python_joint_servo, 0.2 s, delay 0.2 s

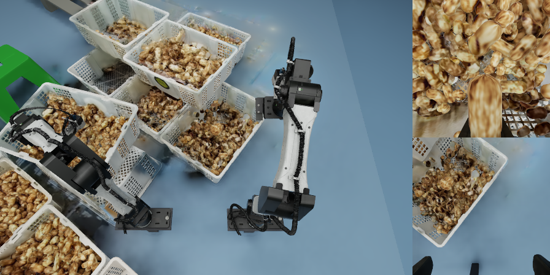R joints -12 78 98 -83 -7 -11, 282 -246 495, 46 3 -89, 2 -100 -2, 94. L joints 55 101 82 -65 16 72, 236 471 318, 29 -6 -96, -30 -95 -3, 24. Camera -175 -41 1124, 50 2 -87, 1 -100 -1
right.servo_j([-0.208, 1.362, 1.710, -1.455, -0.122, -0.192])
right.gripper.move(0.094)
left.servo_j([0.963, 1.755, 1.437, -1.132, 0.277, 1.256])
left.gripper.move(0.024)

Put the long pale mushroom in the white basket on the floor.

left.servo_j([0.870, 1.666, 1.605, -1.402, 0.273, 1.161])
left.gripper.move(0.022)
